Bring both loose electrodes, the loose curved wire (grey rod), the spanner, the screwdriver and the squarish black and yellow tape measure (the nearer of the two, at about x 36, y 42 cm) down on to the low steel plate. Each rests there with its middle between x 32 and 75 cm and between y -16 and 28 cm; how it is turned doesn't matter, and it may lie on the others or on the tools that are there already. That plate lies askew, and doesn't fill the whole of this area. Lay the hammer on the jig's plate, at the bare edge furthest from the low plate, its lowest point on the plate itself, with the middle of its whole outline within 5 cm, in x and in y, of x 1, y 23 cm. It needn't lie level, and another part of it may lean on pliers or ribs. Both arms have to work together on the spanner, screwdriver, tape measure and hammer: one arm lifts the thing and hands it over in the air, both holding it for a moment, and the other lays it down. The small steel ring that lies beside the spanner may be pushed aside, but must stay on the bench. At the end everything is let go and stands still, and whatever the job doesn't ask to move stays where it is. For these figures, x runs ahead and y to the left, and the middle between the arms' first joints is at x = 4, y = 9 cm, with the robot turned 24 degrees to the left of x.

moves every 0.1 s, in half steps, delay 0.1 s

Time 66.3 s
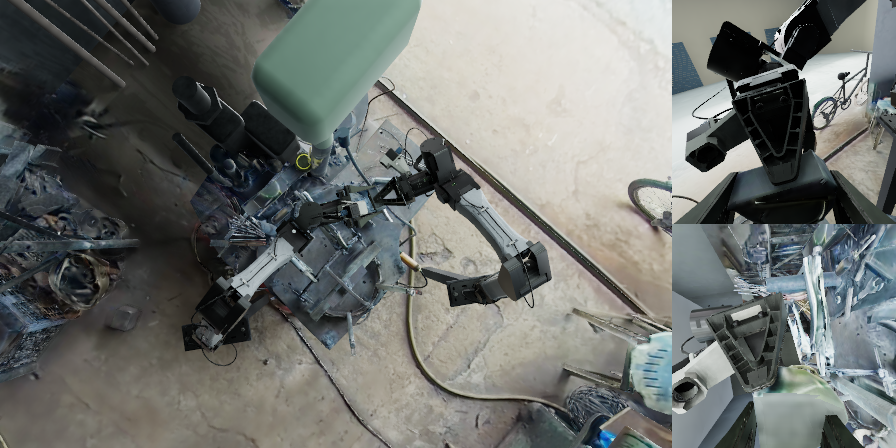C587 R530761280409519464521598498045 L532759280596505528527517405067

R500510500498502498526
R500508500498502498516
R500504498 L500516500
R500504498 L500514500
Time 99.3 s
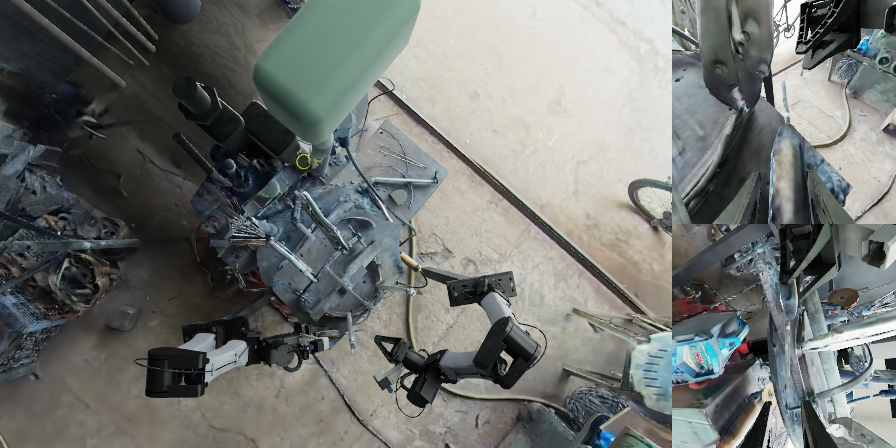C587 R532801182416528546493410543023 L499805183588546510512499401036

L493512493
L493512493
L493512493
L493512493
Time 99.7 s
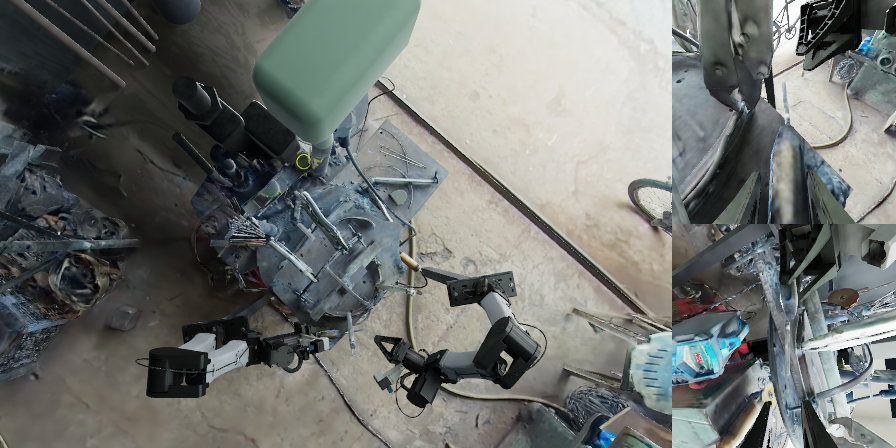C587 R532801182416528546493410543023 L499805183588546511512500401036

L493512493
L493512493
L493512493
L493512493
L493512493
L493512493
L493512493
L493512493
L496506496498504504465
L500500498498504504465
L502496500498502502476
L502494498498502502476
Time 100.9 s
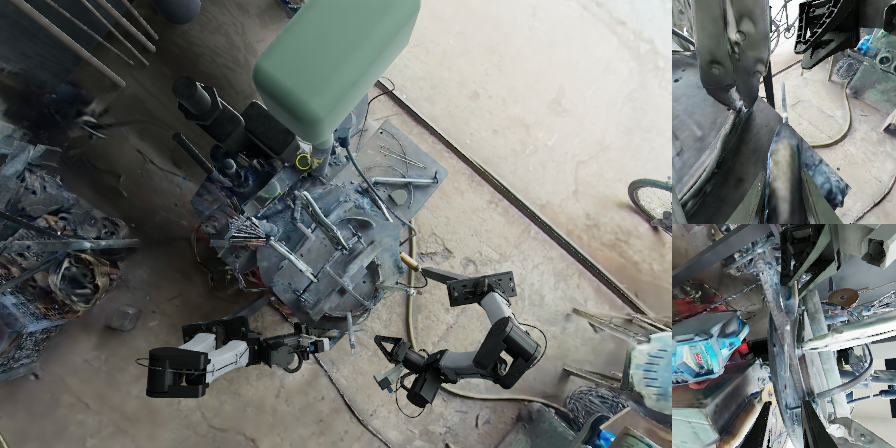C587 R532801182416528546493410543023 L499805183588547510512500401026

L502494498498504500476
L502494500
L502494498
L502494496
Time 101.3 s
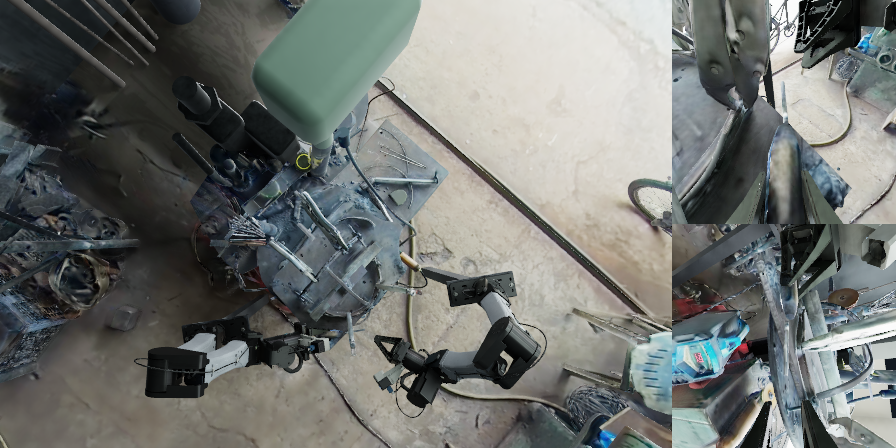C587 R532801182416528546493410543023 L499805183587547510512500401026

L502494496
L502494496
L502494496
L502494496
L502494496
L502494498
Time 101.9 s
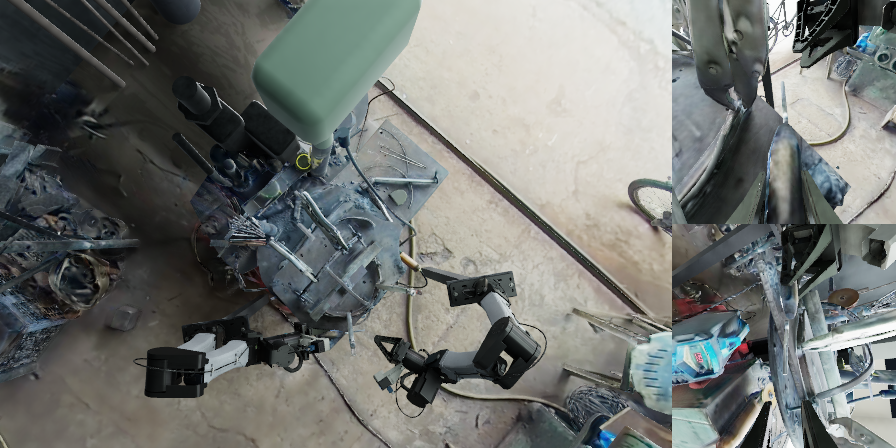C587 R532801182416528546493410543023 L499805183587548509510500401026

L504494498
L504496498
L504496498
L502496500
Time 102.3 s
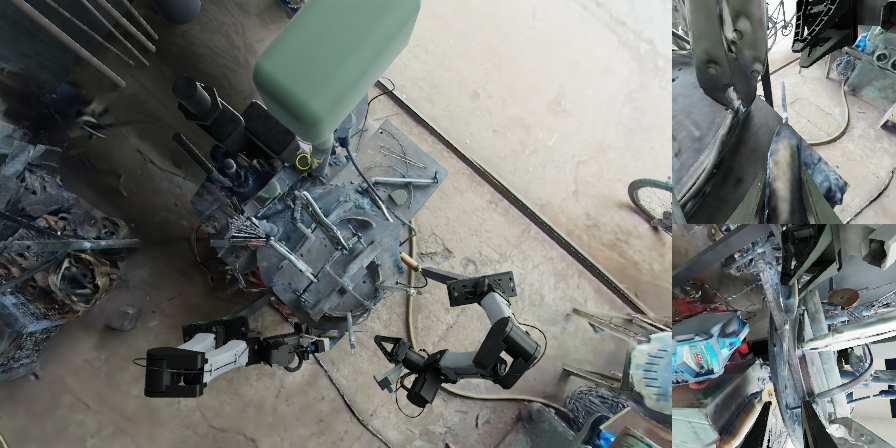C587 R532801182416528546493410543023 L499805183587548509510500400026

hold
L502496500
R494476518490500495500 L500486498
R489452533481500490500 L494476497500502500490
R479402554459500488500 L484456495502516502490
R467366575443502489500 L478442494504528504490
R460350585427502487500 L462408495511548507490
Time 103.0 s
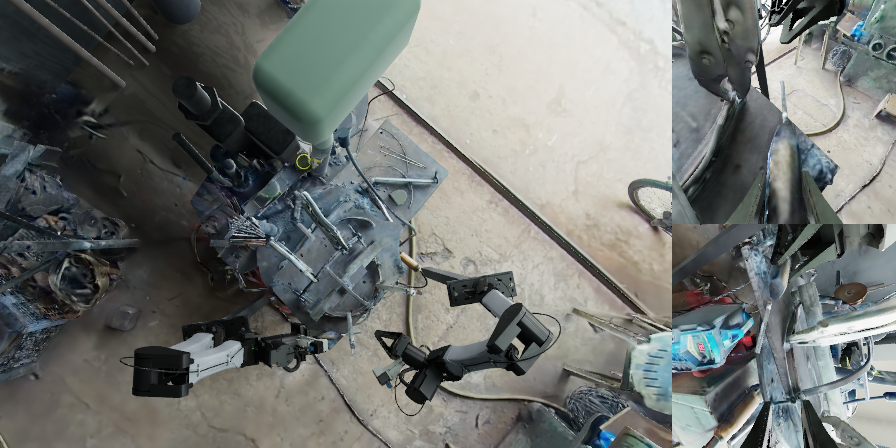C587 R531791191421542545484416552023 L494804181582557501503498400026

R458350583419500485500 L452376502517562508490
R464368589411502484509 L446342519528566505490
R467382593403506483509 L451318532536566497490
R481406603399514487511 L470310564552546485490
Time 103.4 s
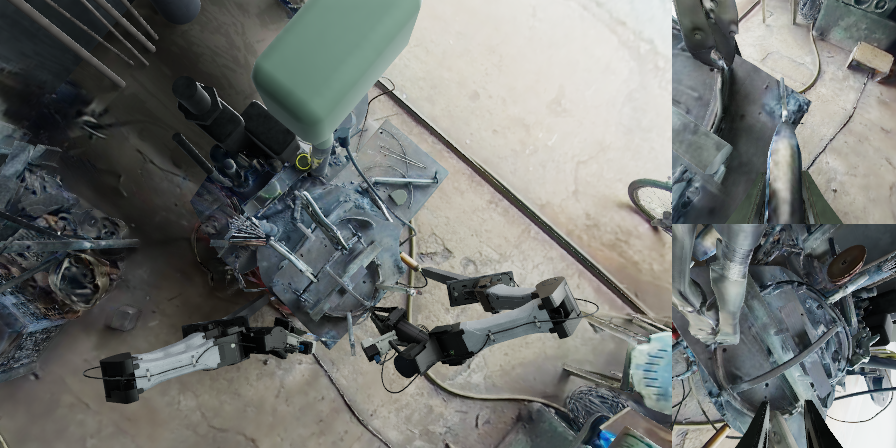C587 R526769213433567532484444581032 L478790184563576482477495403026

R490418606394520492507 L481322593566528478490
R502444615396524496510 L496356632578502481490
R507462621398528499507 L505384661584482486490
R515478626403530501505 L505410685585468498490
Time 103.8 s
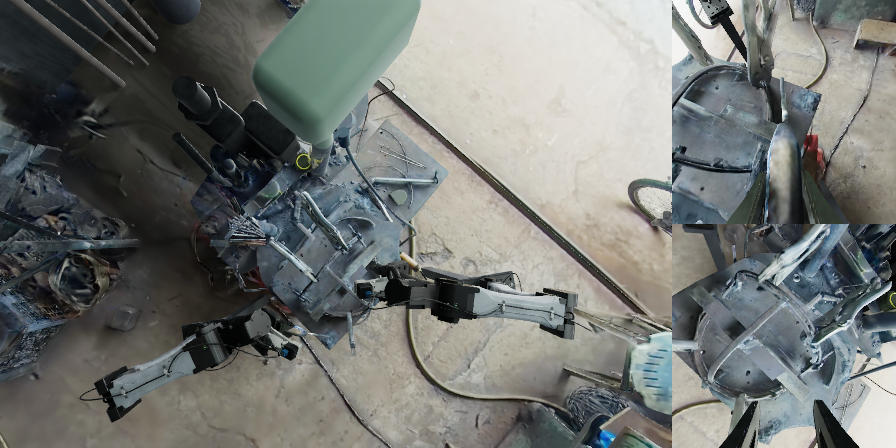C587 R528759240444582511504489599044 L475767199568574497471523407026

R514478628409532504500 L498428697582460507490
R513482622421530509500 L493444706576466525490
R509484615433530512500 L487456708569472540490
R506486591449524511500 L486494692543488560490
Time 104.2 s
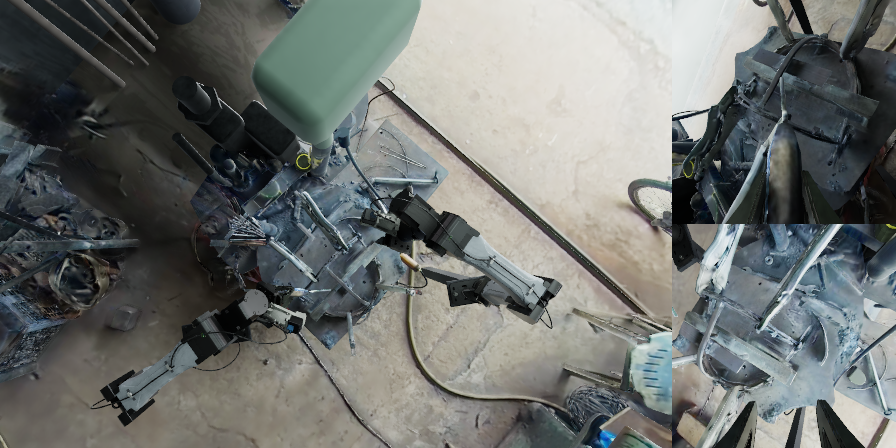C587 R533760265448584489528530591045 L476762227557576530481548414026

R501486574461520512500 L482528673519500576490
R497484538475510512500 L489556660503508575490
R497484516485506511500 L496570654498514568490
R498484500491502509500 L500566637499514552490
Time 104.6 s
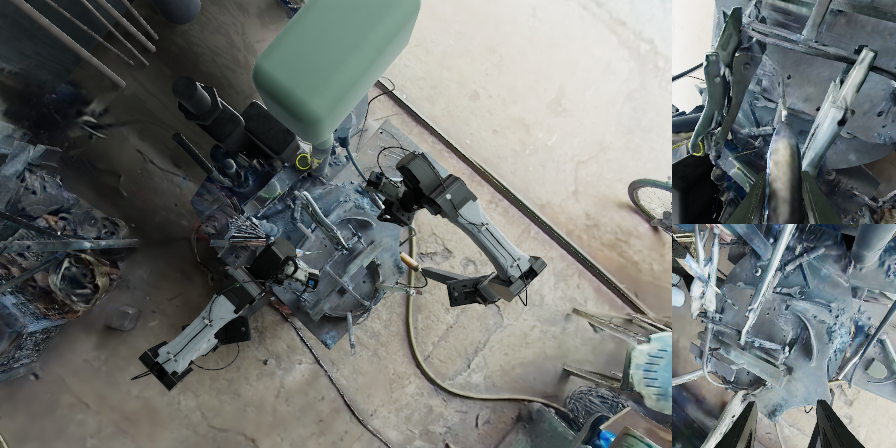C587 R533760274445582481535543584045 L474772247525594523463531412026

R500484500493502507500 L503558625504512539490
R500488502495504508500 L499540598508510527490
R500488504495504506500 L497528580508508519490
R502492504495504506500 L493506558513504511490
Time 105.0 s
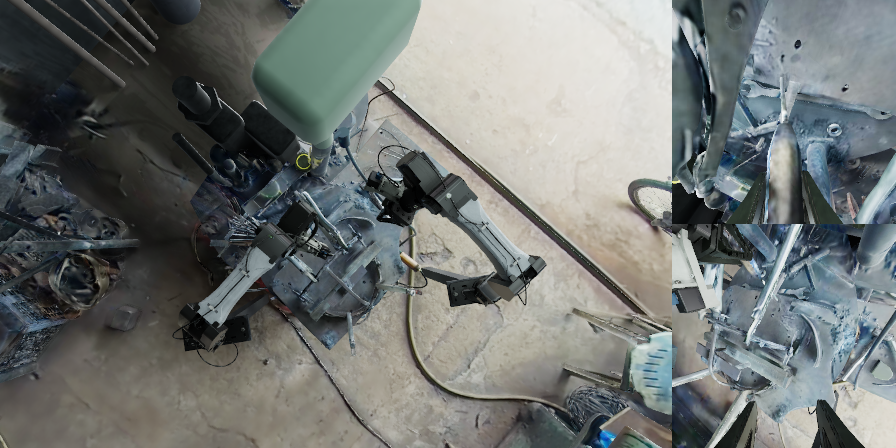C587 R533759274444580479534545582045 L476786262506599512452514413026

R502492504 L494494546515502507490
R500494502 L493486535516500505490
L493486535516500505490
L493488533516500505490
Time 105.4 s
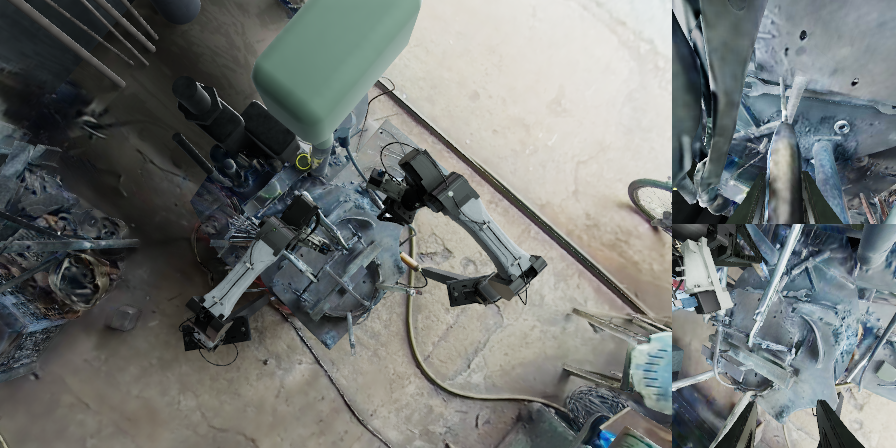C587 R533758274442579479534547581045 L476786263505599512451513414026

L493490533516498505490
L491492527512498505490
L496496522508498503490
L499498514506500501490
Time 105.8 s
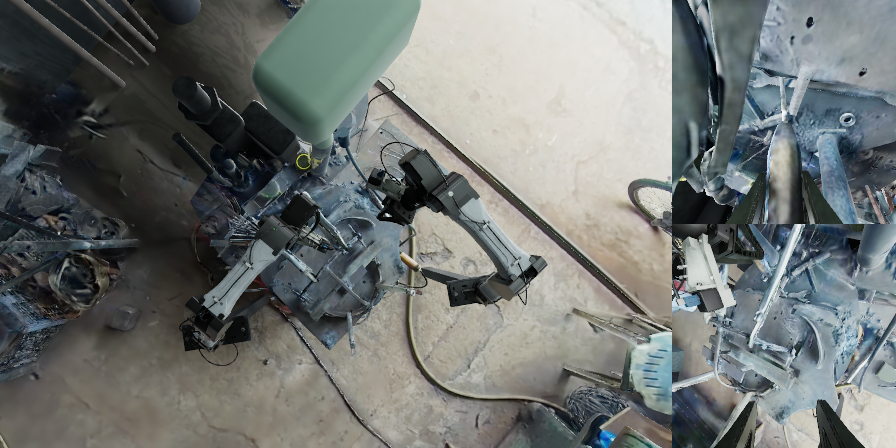C587 R533758274442579479534547581045 L474785266502599517451516415026

L501498506
hold
hold
hold
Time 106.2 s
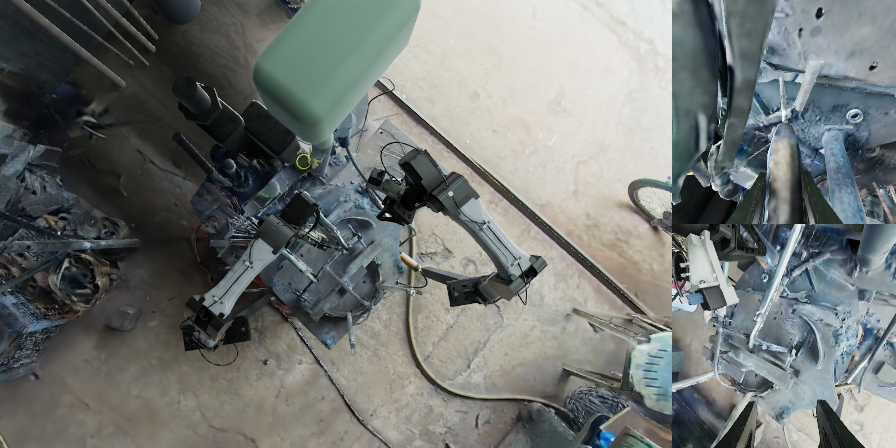C587 R533758274442578479534547581045 L474785267502598518450517415026

L499502494494464495490
L495504489487428491490
L495506489485408489490
L499510490483404484490
L505512488484406480490
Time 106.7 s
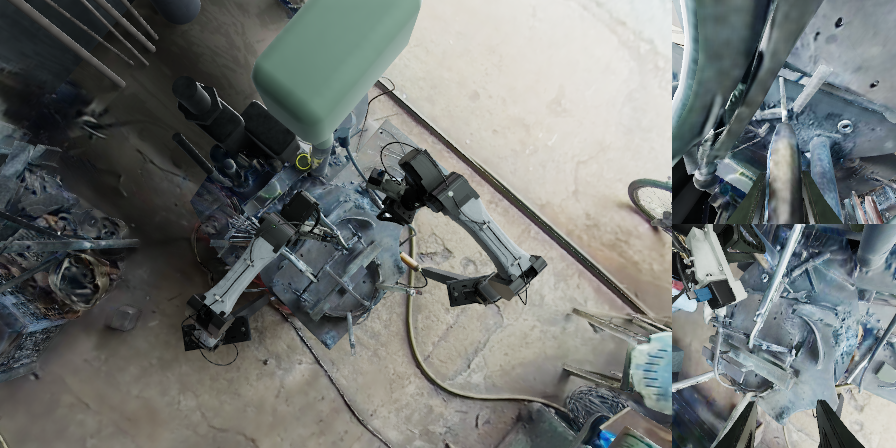C587 R533758274442578479534547581045 L474785267500599515482515403026

L509514487482406478490
L514518483480410476490
L516522483478412472490
L520528480475422470490
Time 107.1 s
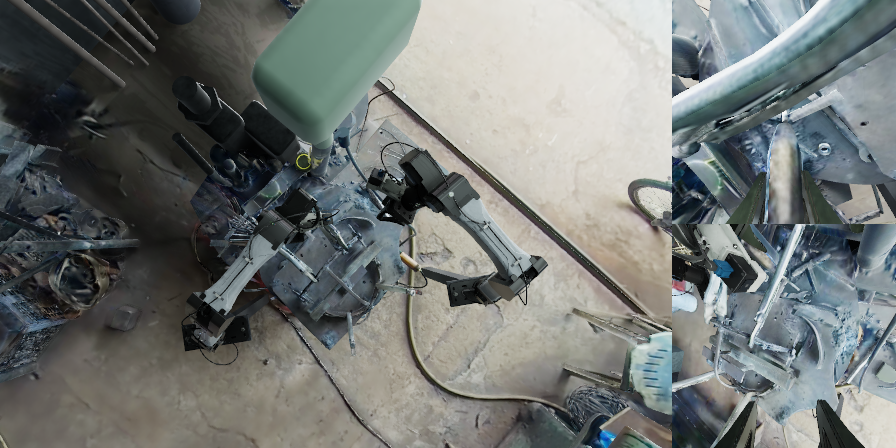C587 R533758274442578479534547581045 L475786267505599512520511403026

L518530474471428467490
L519518472473444467490
L519506470475456470490
L513492471482472478490
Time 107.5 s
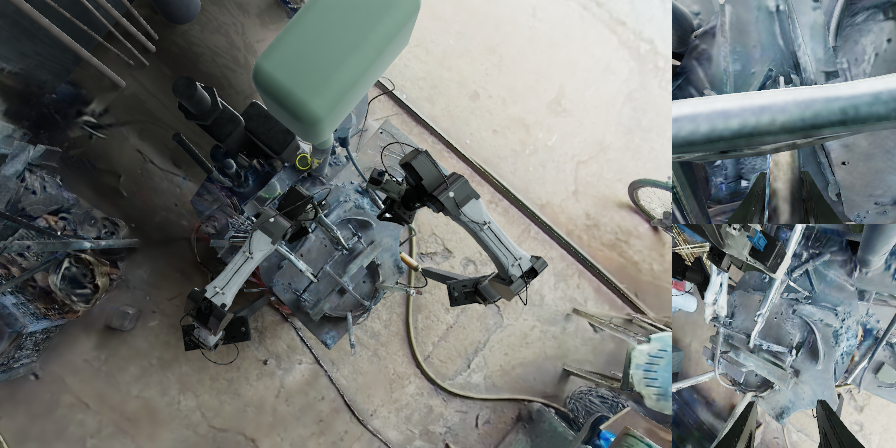C587 R533758274442578479534547581045 L478792266517598505553495416026

L511490473487484485490
L506488476491492489490
L502486478493496491490
L502486480495496493490
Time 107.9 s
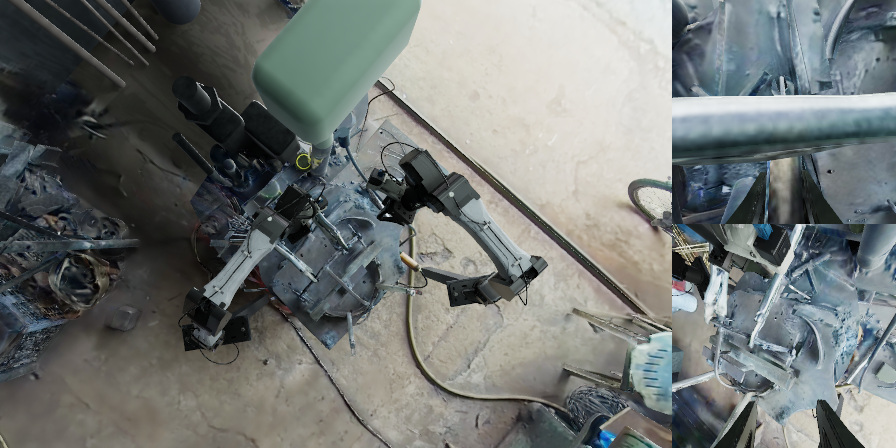C587 R533758274442578479534547581045 L480793265521598503558490419026

L500486482497496494490
L499488484
L499488490
L500492496
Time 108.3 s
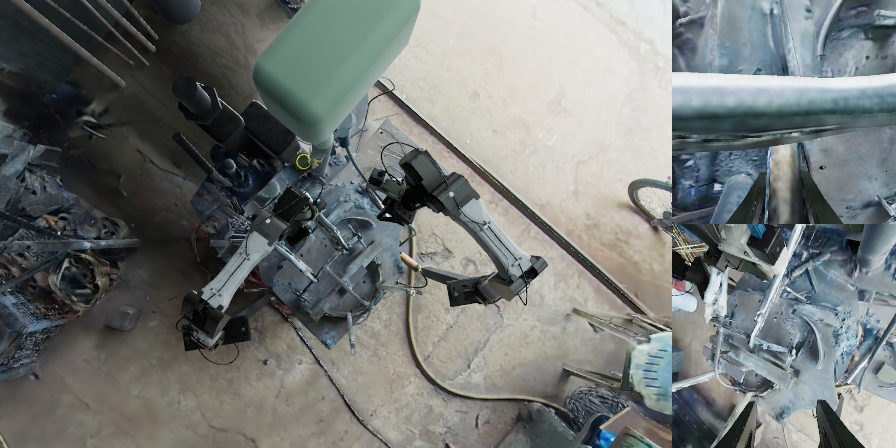C587 R533758274442578479534547581045 L480792263523597501559487420026

hold
hold
hold
hold
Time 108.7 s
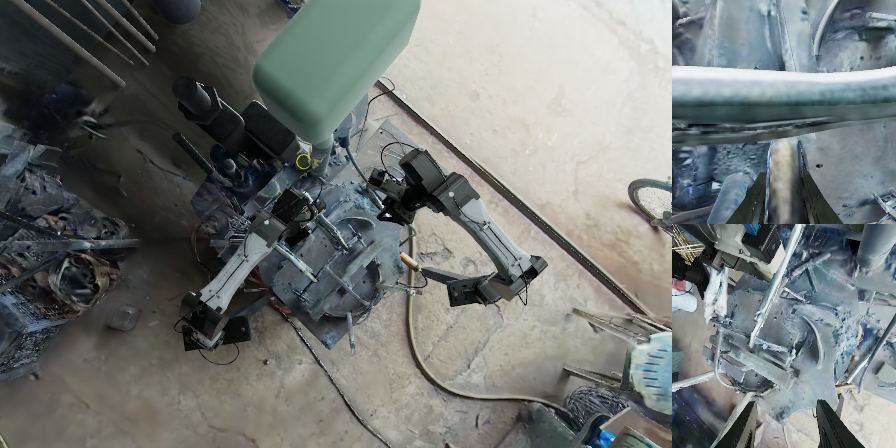C587 R533758274442579479534547581045 L480791263524597501559486420026

hold
L506500501500502500490
L510502499
L514506501500504502490
L518508502
L516512505
L517516508
L517520510498504502490
L517524510
L517524510
L517524510498504504490
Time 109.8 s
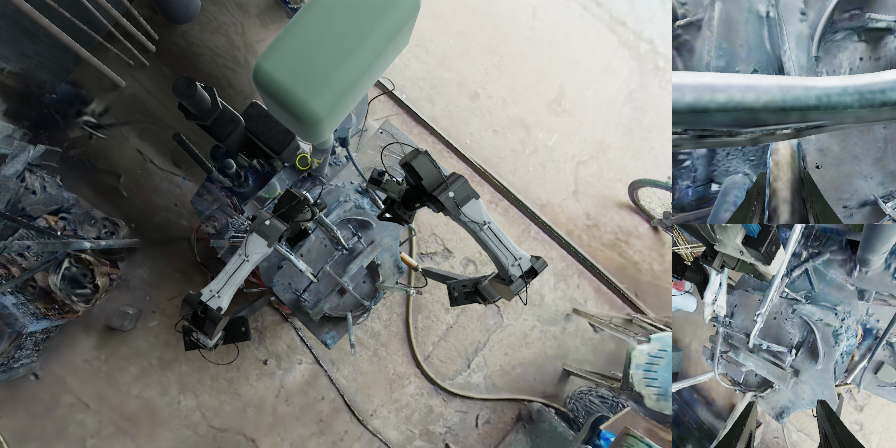C587 R533758274442579479534547581045 L480791263524597501559486420026

L517522510
L517520510
L515518507
L515518507
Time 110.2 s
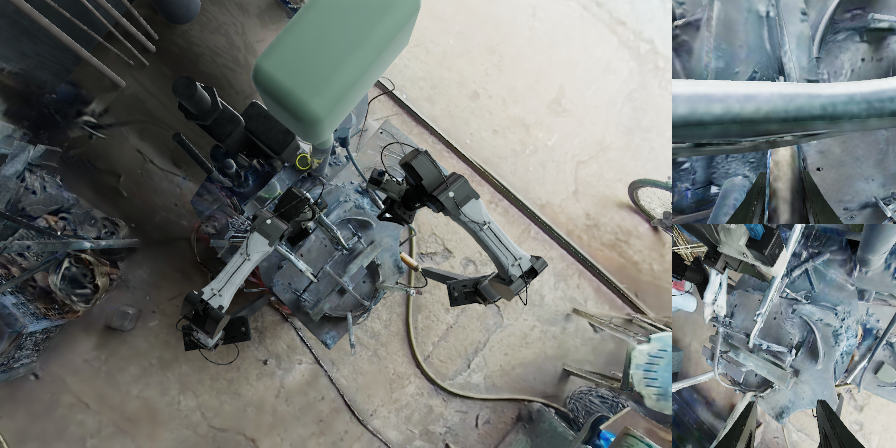C587 R533758274442579479534547581045 L481792264524597501558486420026

L510518505
L504510502
hold
hold
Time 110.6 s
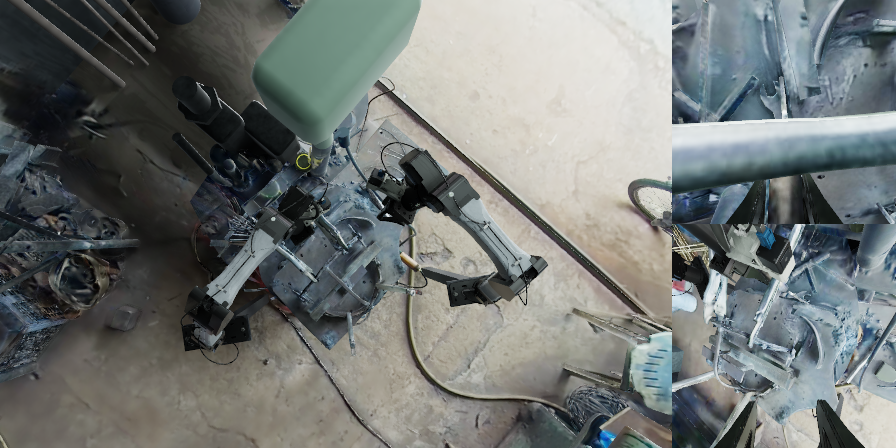C587 R533758274442579479534547581045 L482794264523597500558486420026

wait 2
L494502497500500502490
L493504493500498504490
L487502493501496508490
L483502492501494512490
L481500490503492516490
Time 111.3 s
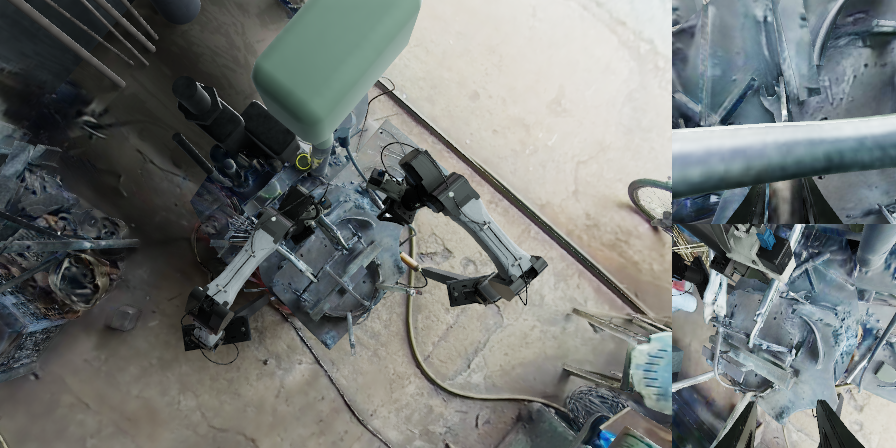C587 R533758274442579479534547581045 L483794264523597500557487419026

L479500492504488518490
L473500491504486520490
L468498493504484522490
L464498495504484524490
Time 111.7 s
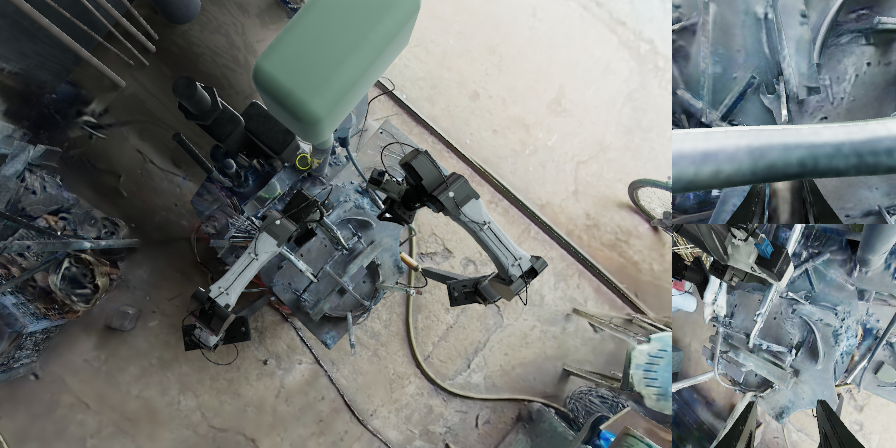C587 R533758274442579479534547581045 L482794263516599502559492420026

L464498499506484525490
L468498503508482525490
L471498505510482523490
L477500508508486517490
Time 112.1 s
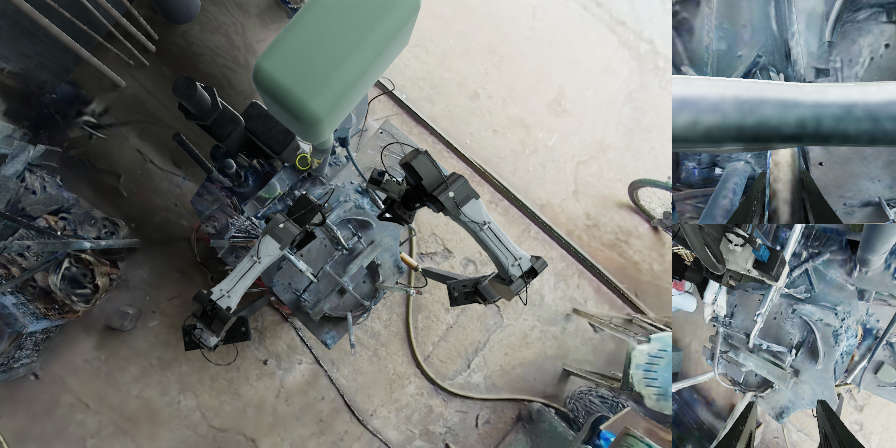C587 R533758274442579479534547581045 L479793261506600505563500423026

L481502508507488513490
L483500508505490509490
L483500507503490508490
L483502507503492506490
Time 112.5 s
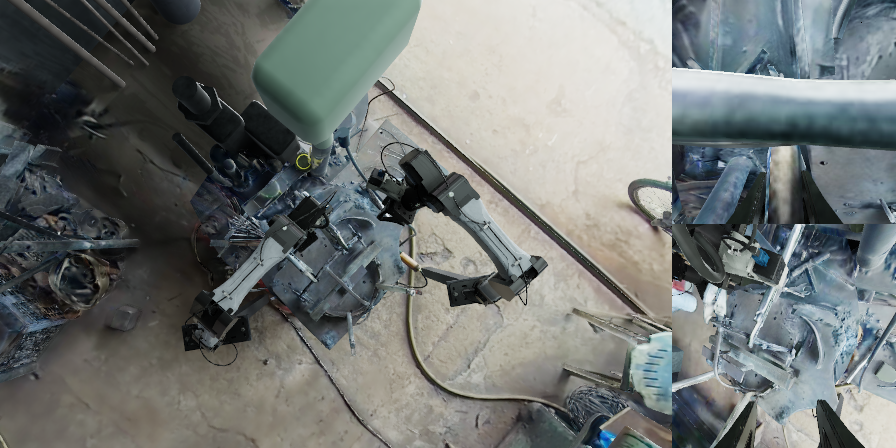C587 R533758274442579479534547581045 L480793261504600506564502423026

L483502508503492506490
L485502507501494506490
L483502507501494506490
L485502509504494504490
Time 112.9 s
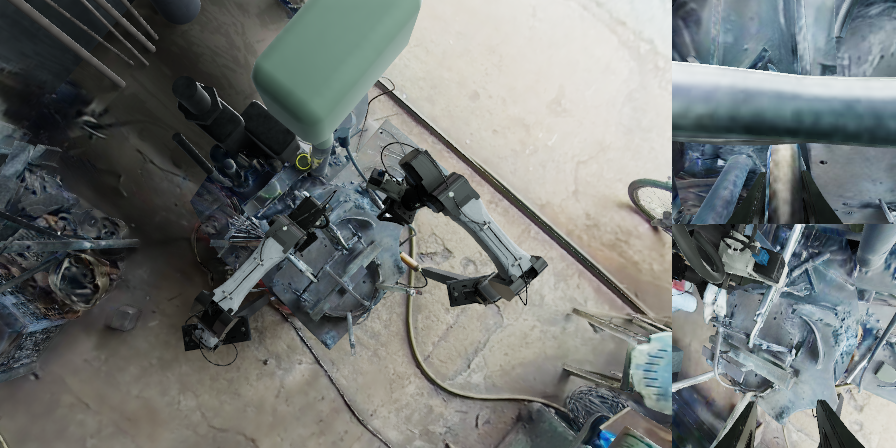C587 R533758274442579479534547581046 L479793261502600506565503424026

L491502507
L492502503
L492502501
L492502501
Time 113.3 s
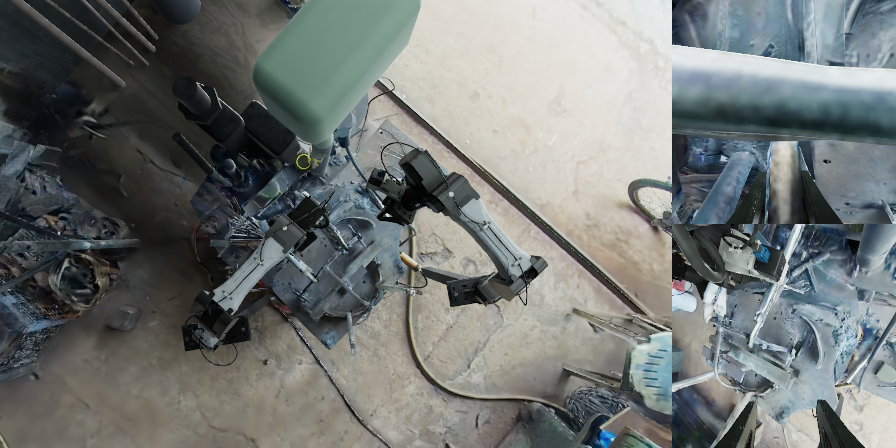C587 R533758274442579479534547581046 L478793261501600507566504425026

L494502501
L494502501
L494502501
L494502501
L494502501
L494502501
L494502499
L494502499
L494502499
L494500499
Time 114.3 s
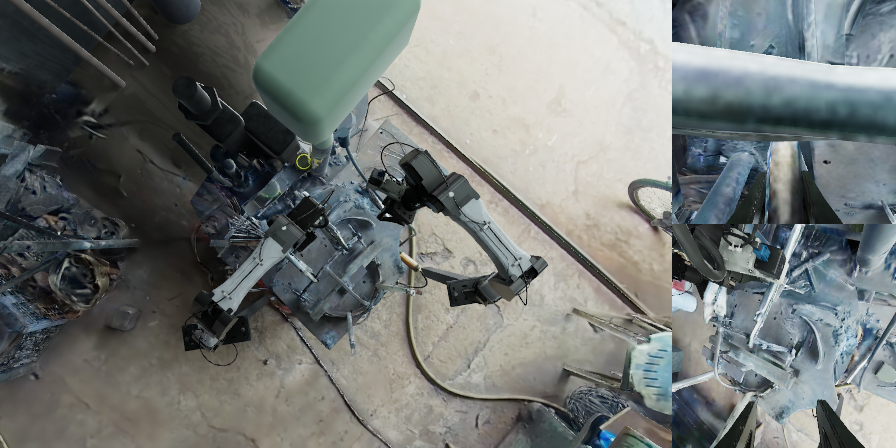C587 R533758274442579479534547581046 L478793261502600507567504426026

L494500499
L494500499
L496500502
L496500502
L498500502
L498500502
L498500502
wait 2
L504490498
L511482493
L506466499503524506490
L506454503503550510490
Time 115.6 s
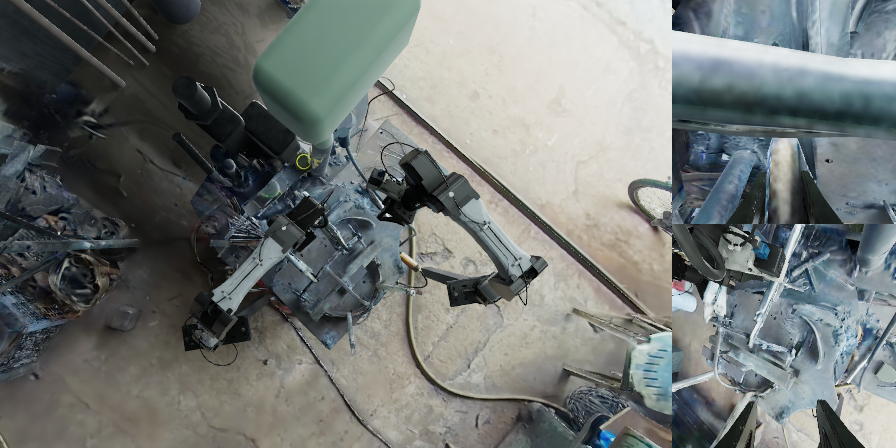C587 R533758274442579479534547581046 L476792261496600508567509426026

L513446507501586510490
L527444513497610506490
L536448505494628503490
L542452502490638503490
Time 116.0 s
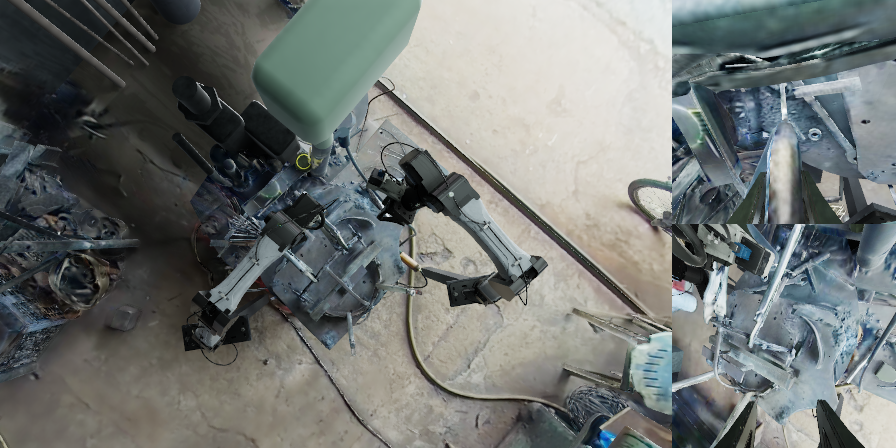C587 R533758274442579479534547581046 L469784265484598514532518407026

L543464494484640505490
L547474490482640504490
L548488482478626502490
L548494476474616500490
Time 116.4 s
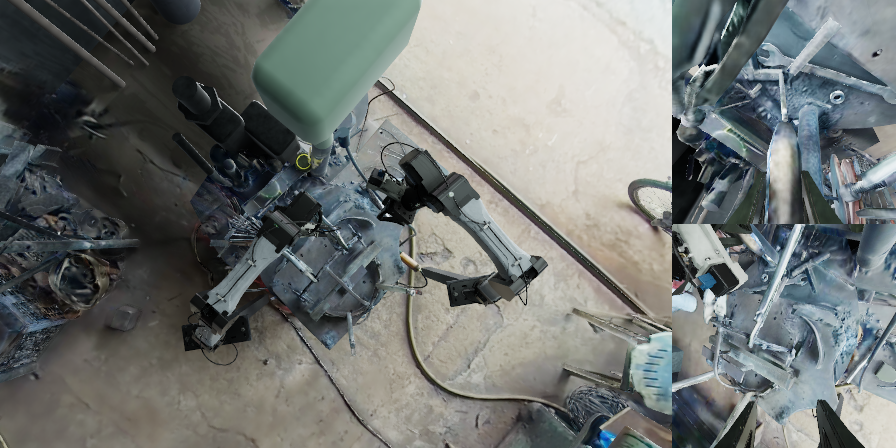C587 R533758274442579479534547581046 L466780266481597517478513403026

L553502473472602495490
L557508473471592491490
L561520473471576487490
L563528474471562485490
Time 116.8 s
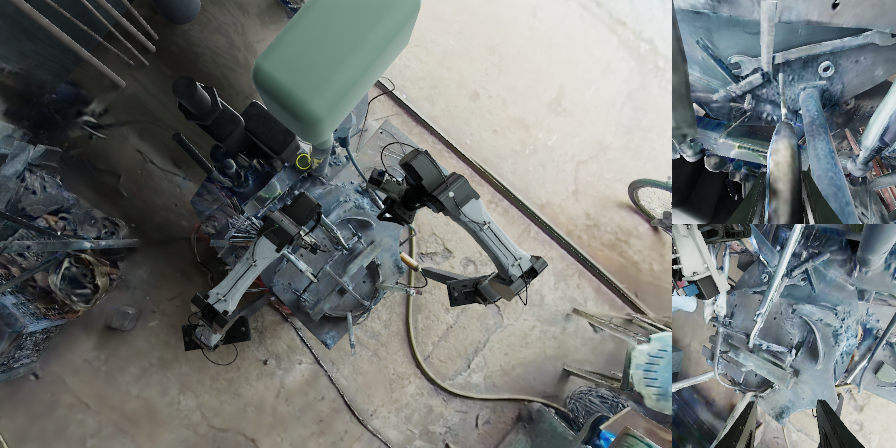C587 R533758274442579479534547581046 L465780266478596516436499423026

L564534476473548483490
L562538476476536482490
L561530473478526480490
L559520471480520478490
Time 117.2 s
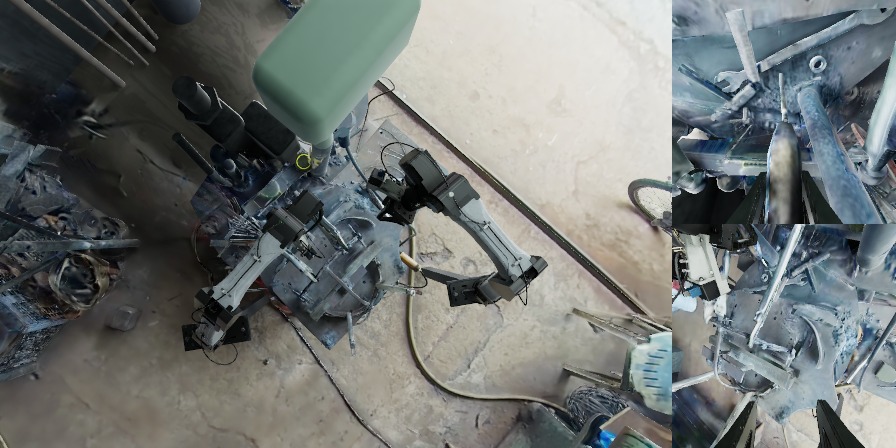C587 R533758274442579479534547581046 L465784267477596514426492433026

L559514471482516476490
L559512471484514476490
L559512471484514476490
L559510471484514476490
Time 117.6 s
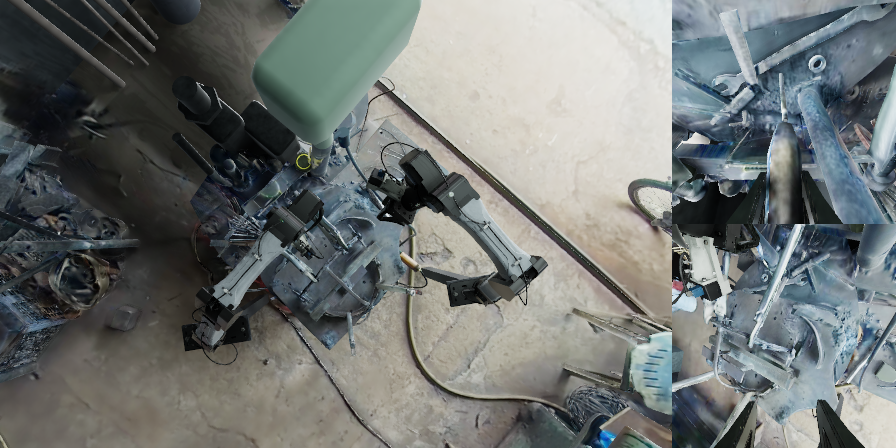C587 R533758274442579479534547581046 L465785267477596514425492435026

L555510471484512478490
L549508474486508481490
L540506478488504483490
L532500485491502485490
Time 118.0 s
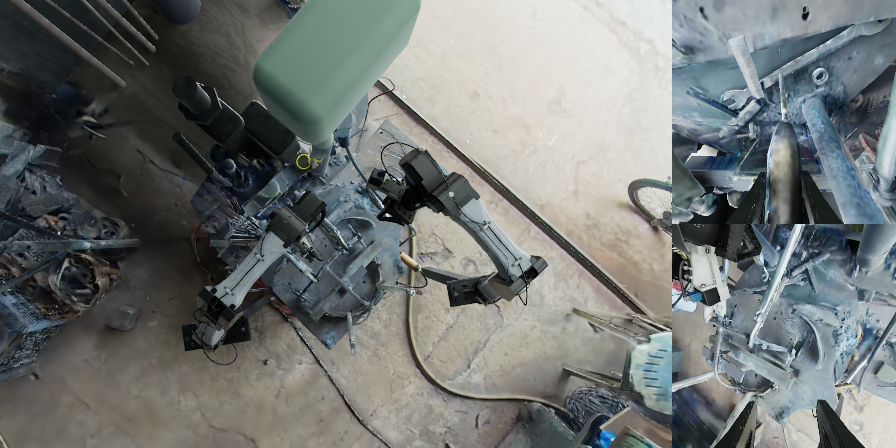C587 R533758274442579479534547581046 L468786265481598510422491438026

L521494492495500488490
L514494497497500492490
L508496497
L504498498
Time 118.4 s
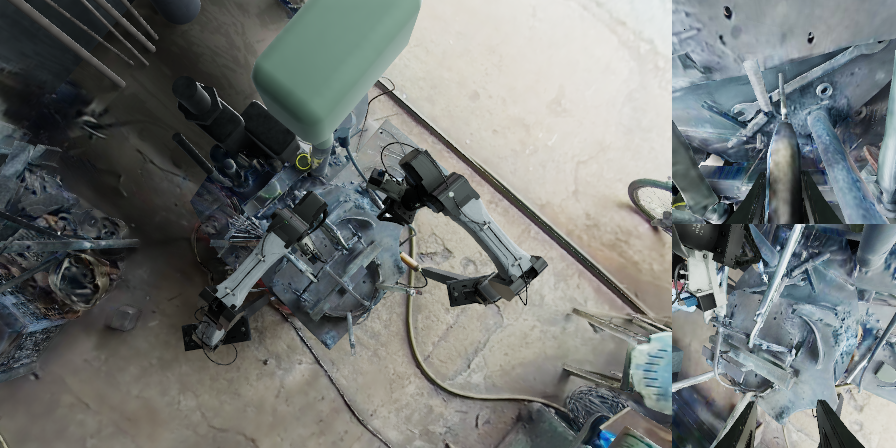C587 R533758274442579479534547581046 L472786264487599508421494439026

hold
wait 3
L496508500
L494518497500504502490
L491524493500504504490
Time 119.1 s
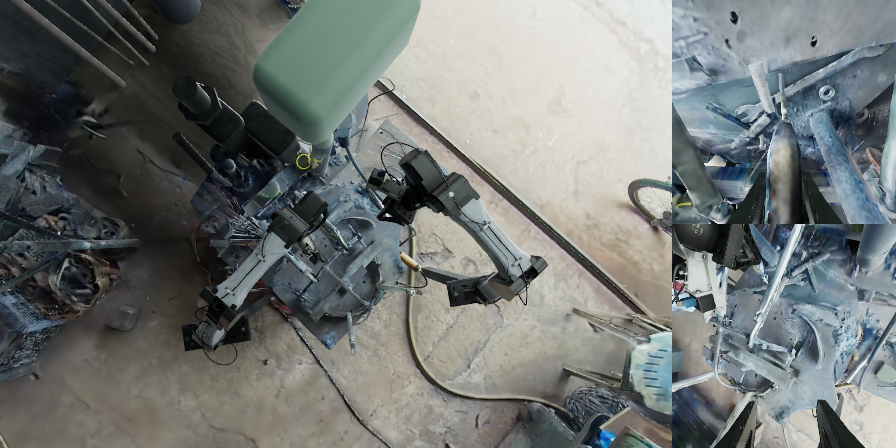C587 R533758274442579479534547581046 L473787264488599508421496439026

L485528489497506508490
L485518491497504506490
L485510493500504504490
L482506496502502504490
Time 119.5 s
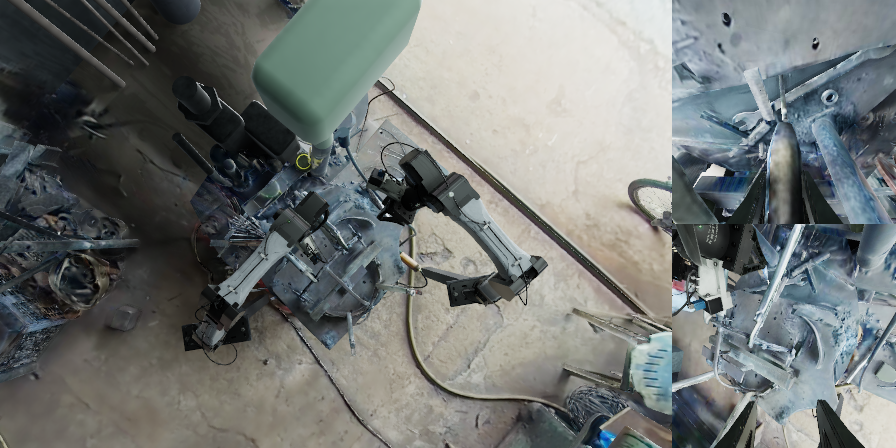C587 R533758274442579479534547581046 L472790263487599507420494441026

L480502498501502506490
L478502500503502508490
L474500502503502510490
L472500503505502511490
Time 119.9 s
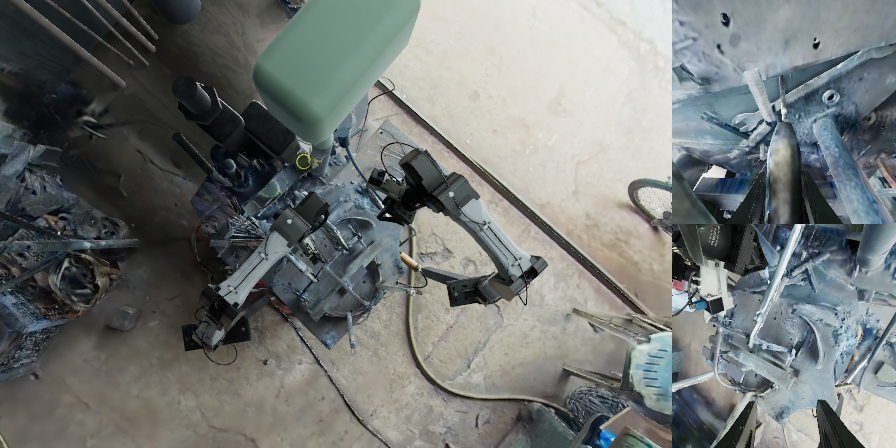C587 R533758274442579479534547581046 L472791264487599507419494441026

L469500507507502513490
L467500509509504515490
L465498511508502517490
L465500511508502517490
